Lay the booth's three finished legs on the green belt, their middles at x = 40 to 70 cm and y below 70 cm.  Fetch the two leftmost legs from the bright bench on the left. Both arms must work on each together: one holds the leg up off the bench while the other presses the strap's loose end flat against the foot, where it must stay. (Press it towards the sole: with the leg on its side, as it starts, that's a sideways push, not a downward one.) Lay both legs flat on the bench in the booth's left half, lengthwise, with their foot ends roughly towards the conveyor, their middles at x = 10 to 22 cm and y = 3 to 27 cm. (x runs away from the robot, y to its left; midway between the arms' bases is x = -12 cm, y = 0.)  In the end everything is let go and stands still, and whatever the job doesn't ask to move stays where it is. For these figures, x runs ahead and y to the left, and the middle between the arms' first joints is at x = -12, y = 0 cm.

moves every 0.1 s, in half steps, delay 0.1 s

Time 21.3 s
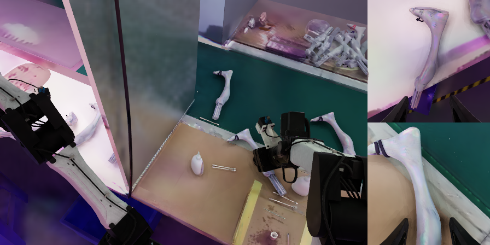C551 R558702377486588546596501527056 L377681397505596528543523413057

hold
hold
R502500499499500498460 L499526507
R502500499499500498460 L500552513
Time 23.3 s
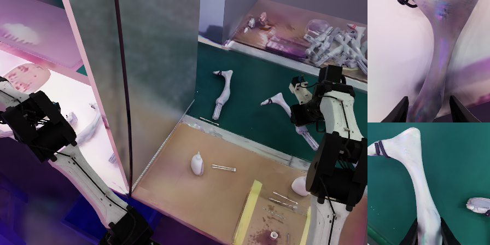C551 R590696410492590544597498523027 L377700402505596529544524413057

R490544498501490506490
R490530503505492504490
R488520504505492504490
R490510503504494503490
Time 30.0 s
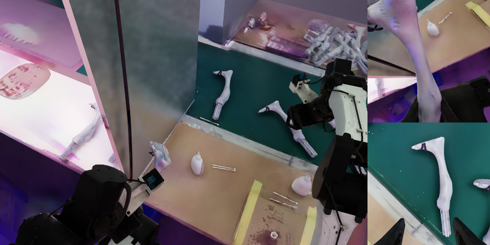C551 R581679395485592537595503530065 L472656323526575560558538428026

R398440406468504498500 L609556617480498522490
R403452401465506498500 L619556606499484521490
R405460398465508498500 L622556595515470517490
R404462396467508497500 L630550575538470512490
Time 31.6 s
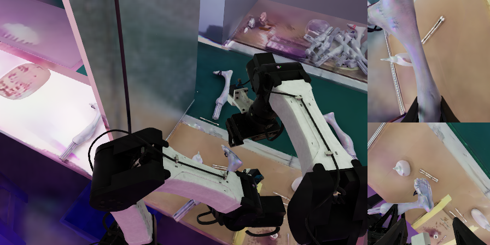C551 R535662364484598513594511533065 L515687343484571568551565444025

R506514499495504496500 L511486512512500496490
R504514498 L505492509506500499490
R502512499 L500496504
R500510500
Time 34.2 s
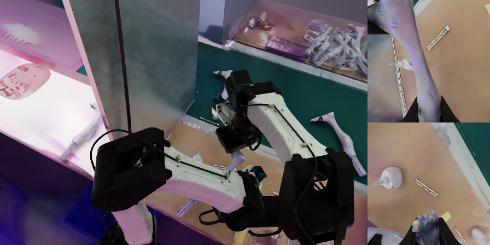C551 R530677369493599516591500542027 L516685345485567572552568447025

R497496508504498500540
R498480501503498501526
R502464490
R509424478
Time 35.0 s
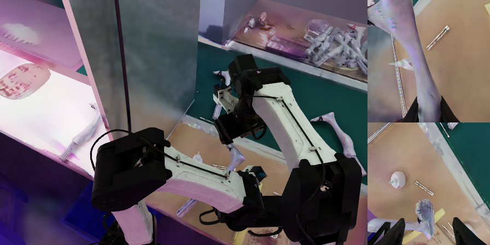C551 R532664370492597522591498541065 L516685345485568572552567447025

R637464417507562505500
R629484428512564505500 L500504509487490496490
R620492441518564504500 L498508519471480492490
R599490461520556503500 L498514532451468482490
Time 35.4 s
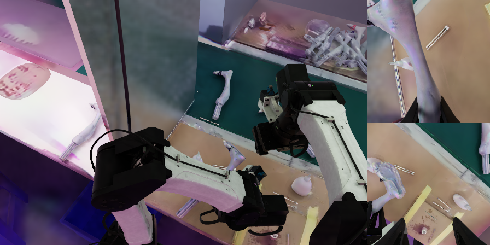C551 R554661356497597525599500514065 L516685346484570570555565447025

R582488472521546503500 L503520537435464477490
R547484487516530501500 L506538530431470475490
R523486493512518501500 L513554520433478474490
R509484500507512501500 L514570502448492482490
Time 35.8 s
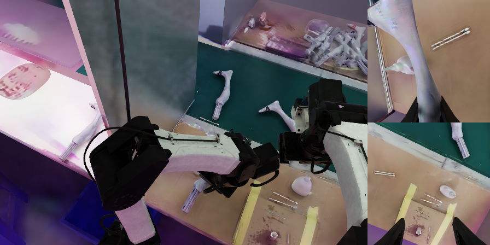C551 R565661352502595532600500494065 L514687354478585547573546450025

R504486495505508502500 L518572491466502486490
R503488492504508500500 L521556489481508489490
R503488492503508501500 L515548490489508492490
R503488492503506501500 L512532494493508495490
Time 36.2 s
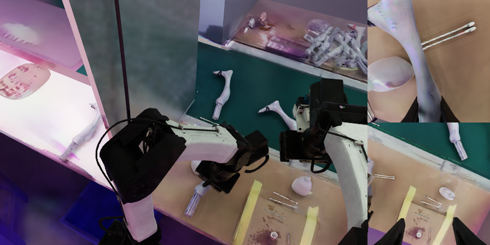C551 R566661352502594534600501492065 L515697355482595527580530448025

R504492494 L508520494496506497490
R504496494 L506512495496506497490
R502500495 L502510495496506500490
R503502496 L499510494496506500490
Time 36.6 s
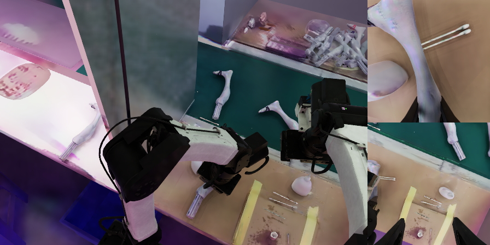C551 R566659352503593536599501490065 L516699355484595527580528447025

R501502497 L498510492496506502490
L496510493496504502490
L498506496
L499504498
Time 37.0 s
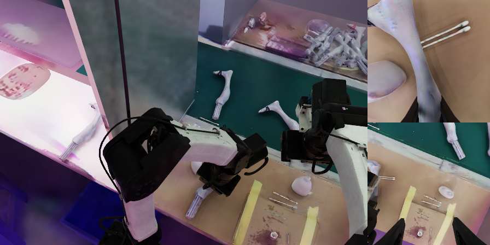C551 R566659352503594535599501489065 L516700354485595527579528446025

L498504496
L498504496
L498504496
L498504496
L498502496
L498502496
L498502496
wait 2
L497500499498500501526
L497500499498500501526
L502476495500500500522
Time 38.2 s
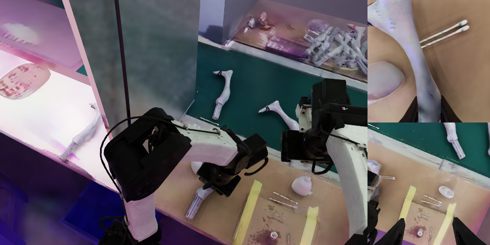C551 R566659352503594535599501489065 L516700354485596525579527445039

L510452493
L506404486500498491500
L507362483501496479500
L469360475497492459507
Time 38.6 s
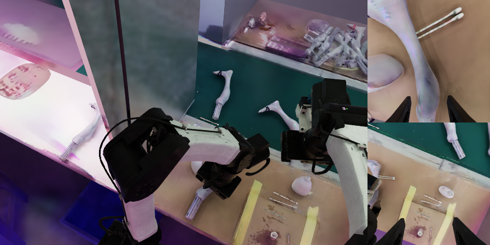C551 R566659352503594535599501489065 L516695352484596522577526442050

L427382467491492446507
L393420458491490442500
L388442452495494442500
L405456445507496447500
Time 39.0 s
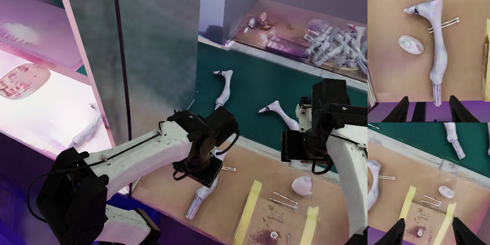C551 R566659352503594535599501489065 L504677348510597522586503450056

L416458446518496451500
L427460441532490466500
L430462437541484479500
L430464433547472501500
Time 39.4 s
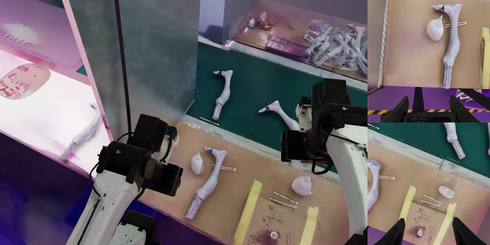C551 R566659352503594535599501489065 L486671340527589537592488462056

L422468434548456514500
L419474447536444522500
L404474466525424523500
L393476487515406521500
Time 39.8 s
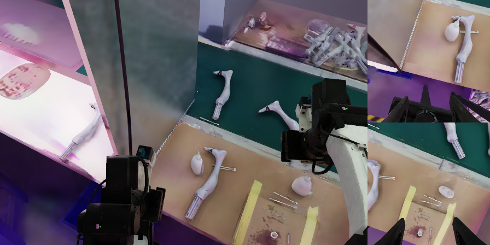C551 R566659352503594535599501489065 L475668330512579560598498482056

L387476499513400520500
L379478510511398521500
L370480519508400525500
L358490547495418530500
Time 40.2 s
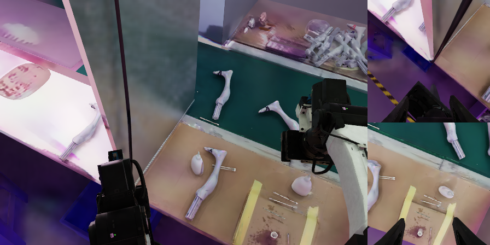C551 R566659352503594535599501489065 L460669328476580555595508529056

L348492568487434531500
L361488584487476527500
L382480598492518524500
L396476613502552517500
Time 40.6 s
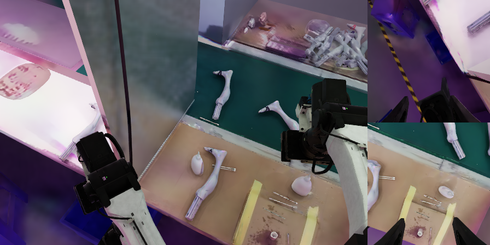C551 R566659352503594535599501489065 L442674334458587528581522554056

L407476626507574510500
L417476650513590503500
L422474670519600502500
L432476685525604501500
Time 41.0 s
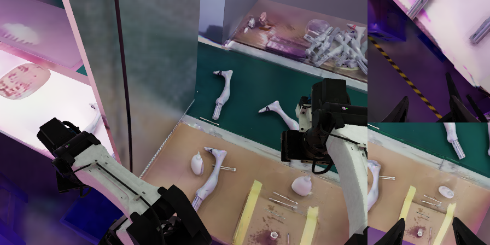C551 R566659352503594535599501489065 L430679348476593529595517526056

L438484686527602500500
L445484687532598502500
L452490684532596502500
L468490658530584502500
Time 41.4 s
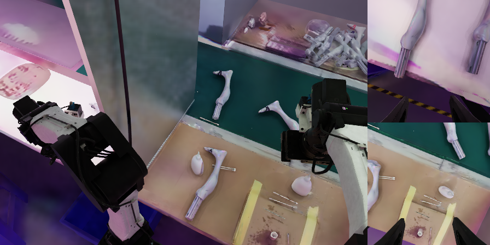C551 R566659352503594535599501489065 L420684373502592538598506480056

L476488629529570503500
L491478579524544503500
L498474544519526502500
L505472522514514502500
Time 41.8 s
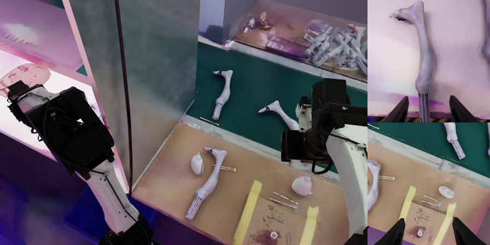C551 R566659352503594535599501489065 L415687391516589543587509451056

L500472518512508501500
L497474520510504502500
L495474521510502502500
L495478516510500502500
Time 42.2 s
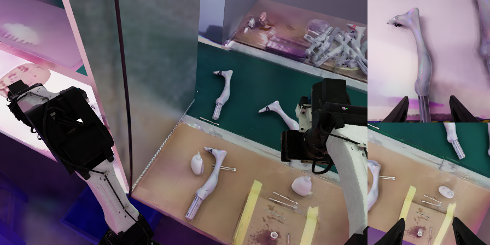C551 R566659352503594535599501489065 L416685391517588544584510447056

L498488510507500501500
L501492506
L499494503
L498496501
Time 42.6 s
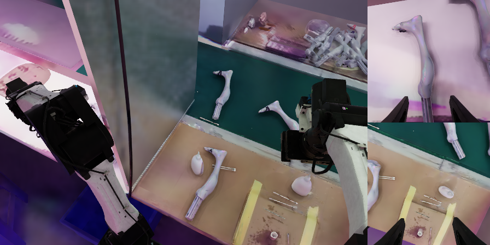C551 R566659352503594535599501489065 L416684393518587546584511447056

L498496501
L500496500
hold
hold
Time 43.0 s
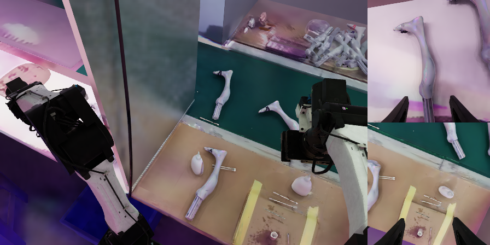C551 R566659352503594535599501489065 L416684393518586547584511447056

hold
hold
hold
hold
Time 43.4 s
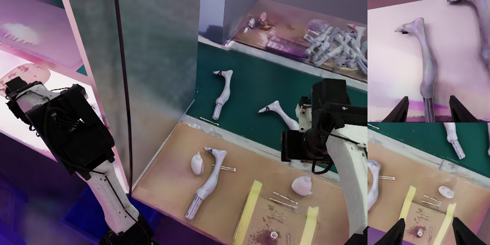C551 R566659352503594535599501489065 L416683393517586548584512447056

hold
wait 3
L505524513
L509546527
L513568538
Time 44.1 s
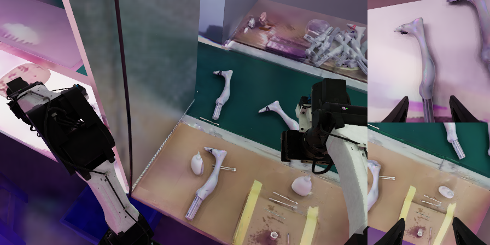C551 R566659352503594535599501489065 L416684394517586548584512447056

L509586545
L501586538
L496578531496496500500
L489558523496496502500
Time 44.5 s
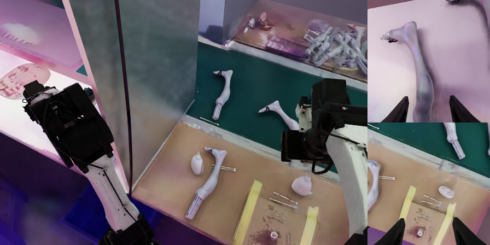C551 R566659352503594535599501489065 L420693400519586548583511446056

L489548519
L490538512495496503500
L491534505494496501500
L493530499494498501500
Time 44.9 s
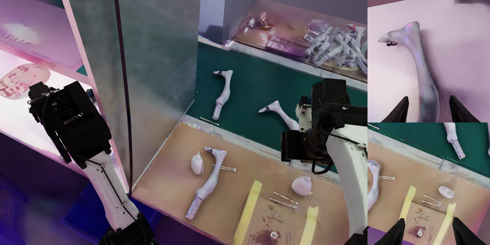C551 R566659352503594535599501489065 L420697403518585549583513446056

L491530496494498501500
L493530495493498499500
L493530495493498499500
L495526494493498499500
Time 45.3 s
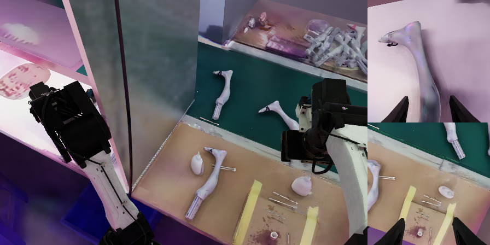C551 R566659352503594535599501489065 L420698403518585549584513447056

L494514496
L496502500
hold
hold
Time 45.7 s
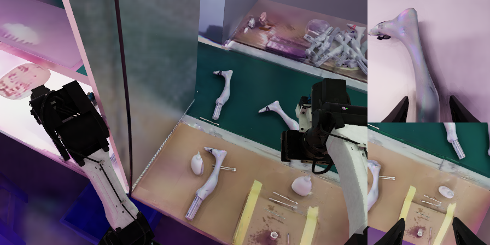C551 R566659352503594535599501489065 L420701402518587546584511447056

hold
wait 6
L499498503500500500460
L499496503500500500460
L500498500500500500462
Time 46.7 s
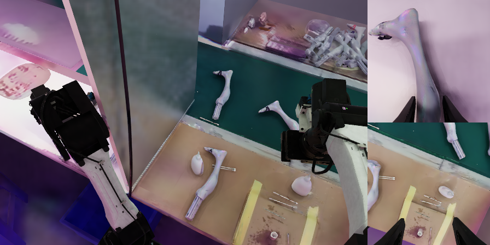C551 R566659352503594535599501489065 L420700402518587546584511447038

L501502497500500500474
L502478499500500500474
L502454499500500500474
L508416471497488495490
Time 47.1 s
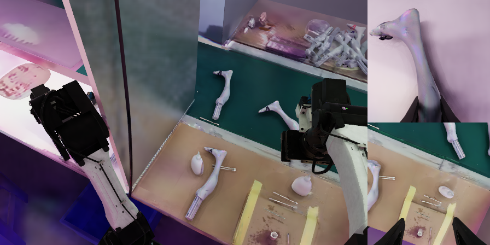C551 R566659352503594535599501489065 L420700402518587546584510447026

L512380444497476490490
L524368405495460487490
L530374373493448481490
L540406349487438475490
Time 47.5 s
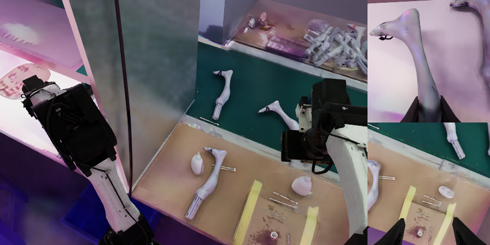C551 R566659352503594535599501489065 L421685395516587547590507457026

L551432340483434471490
L556444341483430471490
L557444343485426474490
L563442347485422479490
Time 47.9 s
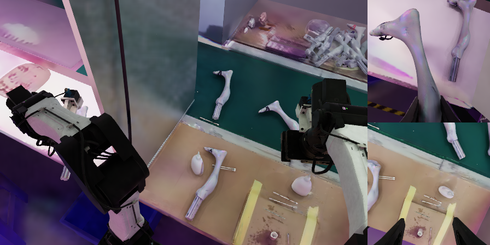C551 R566659352503594535599501489065 L427672371509588547599495490026

L571446347485418483490
L587456362484416486490
L598464374484416486490
L598478401486422487490
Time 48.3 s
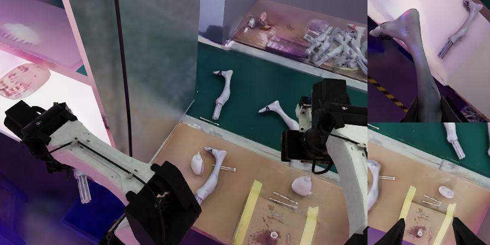C551 R566659352503594535599501489065 L437660350494589545595491531026

L592488420490430485490
L585496434497438481490
L578498438506440481490
L594498434527446469490
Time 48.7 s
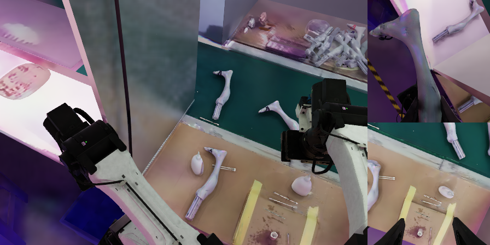C551 R566659352503594535599501489065 L453655339486590542582487555026

L613498427544452458490
L618504424550472443490
L626508429549502433490
L602510435530524431490
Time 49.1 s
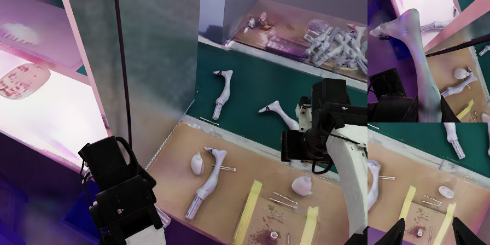C551 R566659352503594535599501489065 L471654328496579561571460557026

L578508442514530435490
L563508466502552452490
L557508484499568467490
L556510518506574490490
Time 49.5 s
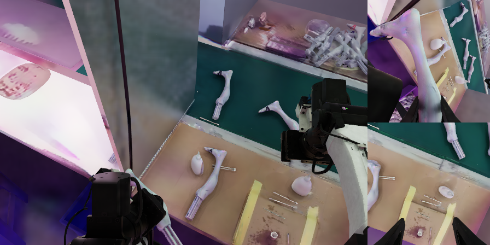C551 R566659352503594535599501489065 L484656318535571561568436536026

L561506550518576504490
L566506581530574519490
L573504600541580528490
R488494517496482502500 L579506610553580534490
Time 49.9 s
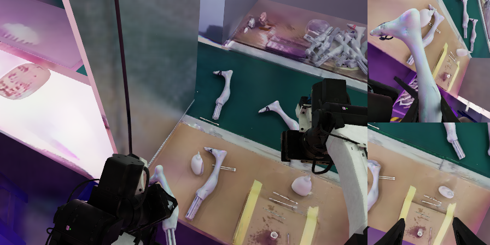C551 R566659352503594535599501489065 L491661321554575539579439507026

R479490533493464504500 L582506613561580536490
R462486558490438507500 L589512605567578544490
R445488564486418512500 L592516601573566550490
R430502565488406515500 L596528597576552556490
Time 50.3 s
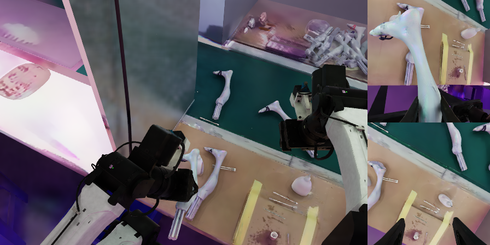C551 R565656360498594534600500506065 L503666333551582527584460463026

R418516560488400517500 L595538595576538560490
R421544534488420515500 L595546591578524561490
R429562516489442514500 L595546586583516561490
R449550492490466512500 L597532581587514552490
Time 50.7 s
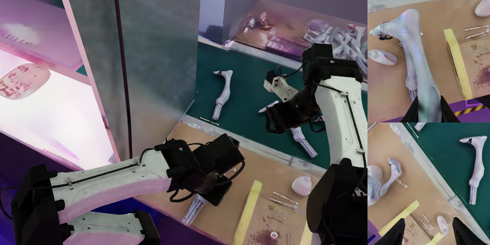C551 R558659374481594527589505544065 L518679340527589536574505433026

R465528489494482510500 L602512578592512543490
R476516492497490508500 L595490573583508527490
R479514490496492509500 L582482564575506520490
R480514488495494507500 L548468550556502508490
